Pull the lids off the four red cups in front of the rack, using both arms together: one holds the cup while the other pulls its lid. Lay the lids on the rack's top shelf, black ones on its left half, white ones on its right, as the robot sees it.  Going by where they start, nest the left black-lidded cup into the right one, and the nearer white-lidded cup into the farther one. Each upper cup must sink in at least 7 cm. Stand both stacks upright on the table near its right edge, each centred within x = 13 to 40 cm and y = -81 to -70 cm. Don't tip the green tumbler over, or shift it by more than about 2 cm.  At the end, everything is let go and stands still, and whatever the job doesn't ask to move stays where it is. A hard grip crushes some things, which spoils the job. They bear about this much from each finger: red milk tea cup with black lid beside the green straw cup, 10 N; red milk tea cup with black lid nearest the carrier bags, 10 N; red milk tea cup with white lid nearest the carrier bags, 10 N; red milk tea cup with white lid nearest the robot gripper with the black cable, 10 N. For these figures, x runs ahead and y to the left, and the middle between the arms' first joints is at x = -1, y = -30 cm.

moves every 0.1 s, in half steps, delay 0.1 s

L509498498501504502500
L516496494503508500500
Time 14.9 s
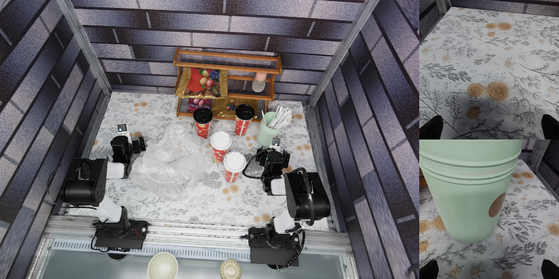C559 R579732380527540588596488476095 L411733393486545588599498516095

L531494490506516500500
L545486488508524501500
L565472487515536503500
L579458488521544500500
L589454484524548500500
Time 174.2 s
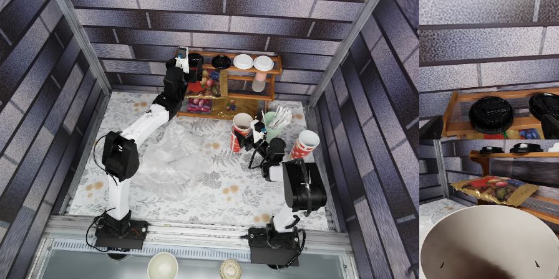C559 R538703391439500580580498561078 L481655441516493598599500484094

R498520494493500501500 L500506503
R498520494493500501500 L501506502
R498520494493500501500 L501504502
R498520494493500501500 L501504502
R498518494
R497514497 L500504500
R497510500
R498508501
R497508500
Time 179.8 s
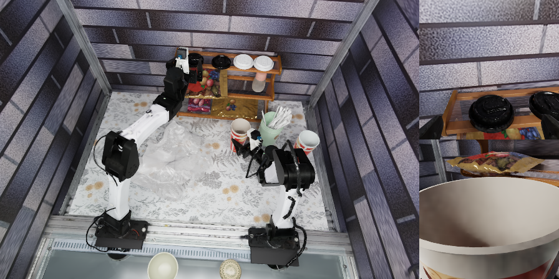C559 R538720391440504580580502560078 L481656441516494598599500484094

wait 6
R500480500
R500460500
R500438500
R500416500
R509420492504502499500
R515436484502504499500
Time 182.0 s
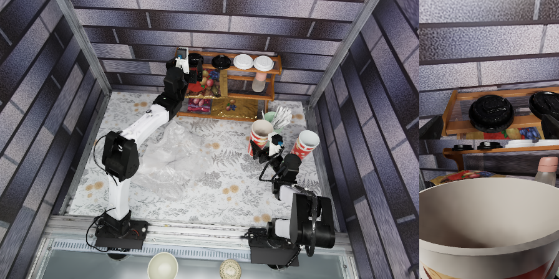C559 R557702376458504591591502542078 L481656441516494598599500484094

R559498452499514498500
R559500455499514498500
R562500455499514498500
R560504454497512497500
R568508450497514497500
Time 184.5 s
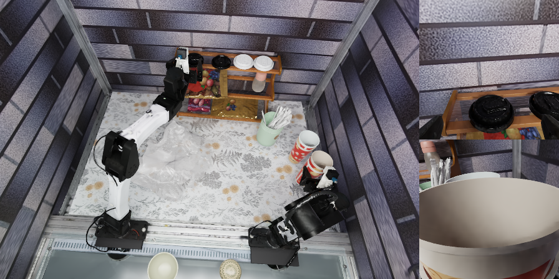C559 R613716349506510599599509493078 L481656441516494598599500484094

R492494494507496484500
R490498495507496486500
R490506495504498489500
R490508495503498492500
R492504494504498489500
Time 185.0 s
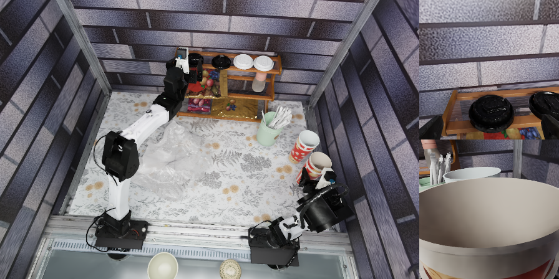C559 R613719349506508599600506494078 L481656441516494598599500484094

R492504494505498490500
R490498495503498492500
R492496494502498493500
R492496494
R495496494
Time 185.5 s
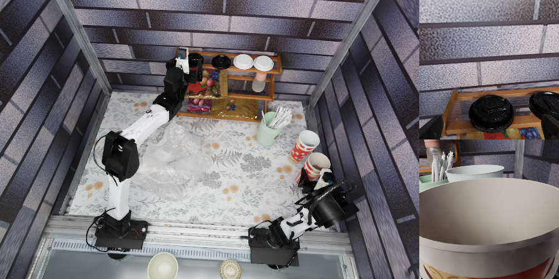C559 R613720349505507600600504495078 L481656441516494598599500484094

R495496494
R495496494
R493496492
R495496494
R493498495
R493498495
R493498495
R492498497
R492498497
R493498495
R493498495
R492498497
R493498495
R493498495
R493498495
R493498495
R493498495
R493498498
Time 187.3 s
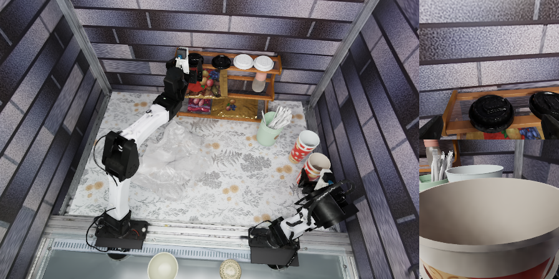C559 R613720348505507600600503494078 L481656441516494598599500484094

R496496498
hold
hold
hold
hold
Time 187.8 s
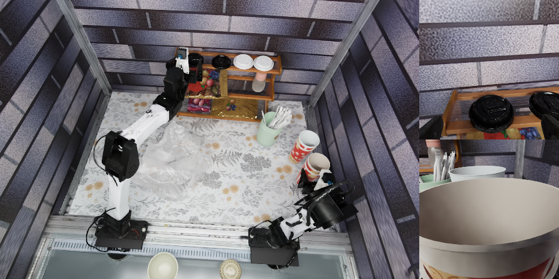C559 R612719348505507600600502495078 L481656441516494598599500484094

hold
R498500501500500500517
R498502501500500500517
R500502500500500500509
hold
hold
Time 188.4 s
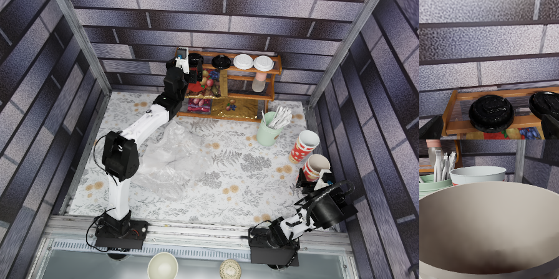C559 R612719348505506600600502495093 L481656441516494598599500484094

hold
hold
hold
R498500483
R497500466496502501500
R496496456494502502500
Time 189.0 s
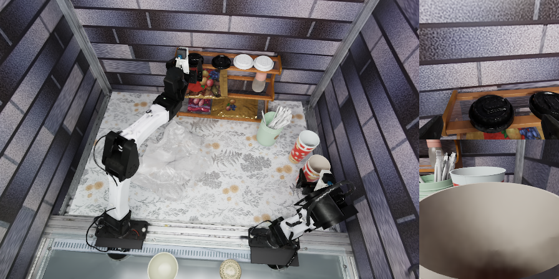C559 R613719347506506600600501494093 L481656441516494598599500484094

R491494455493500501500
R486506462491498508500
R484518466489498515500
R484522472489498518500
R488518474490500516500
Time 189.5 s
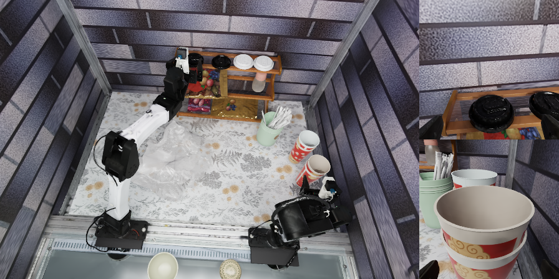C559 R613716338511509599599495490093 L481656441516494598599500484094

R490510477492502515500
R492504478492502512500
R493502485495500512500
R491502487495500512500
R491502487495502512500
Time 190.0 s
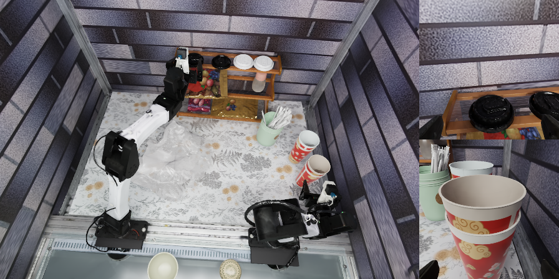C559 R612717333514514598599498486093 L481656441516494598599500484094

R493494485494504508500
R495490485494504505500
R495492485492506507500
R495496488494506508500
R495496494497504508500
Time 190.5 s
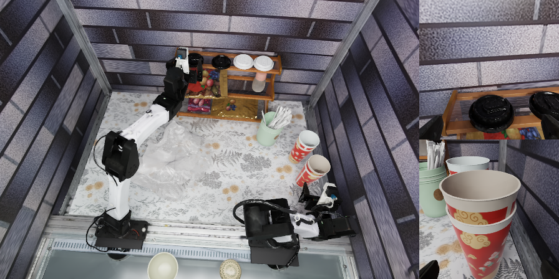C559 R612716330518518597598499482093 L481656441516494598599500484094

R497498497498502507500
R502496499
R503494500
R503492500
R503492500
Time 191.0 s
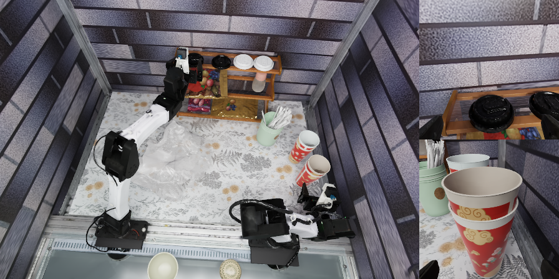C559 R611717329518519596598501481093 L481656441516494598599500484094

R503492500
R503492500
R503492500
R503492500
R503492500
R503492500
R503492500
R503494500
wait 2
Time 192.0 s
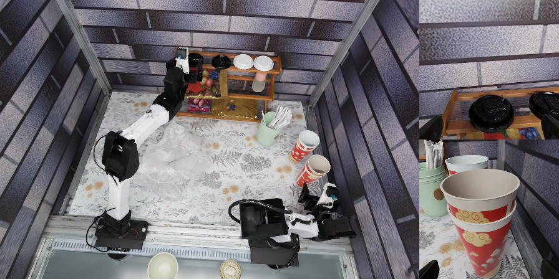C559 R611716329519520596598501481093 L481656441516494598599500484094

hold
hold
hold
hold
hold
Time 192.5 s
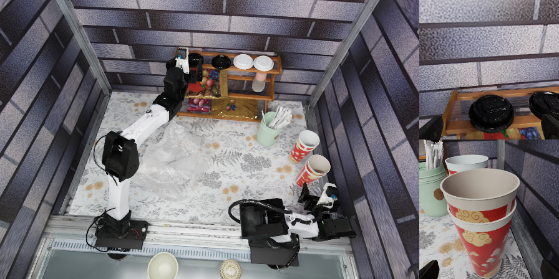C559 R611716329519520596598501481093 L481656441516494598599500484094

hold
hold
hold
hold
hold
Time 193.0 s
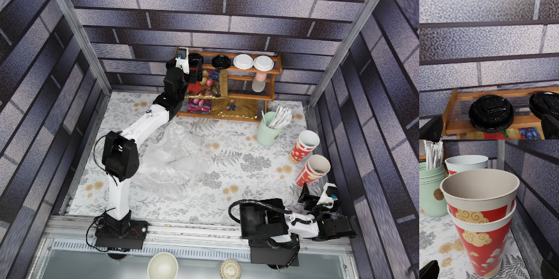C559 R611716329519520596598501481093 L481656441516494598599500484094

hold
hold
hold
hold
hold
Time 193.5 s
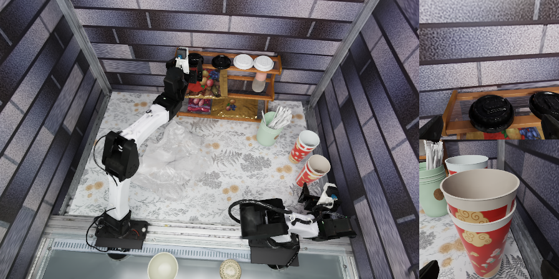C559 R611716329519520596598501481093 L481656441516494598599500484094

done
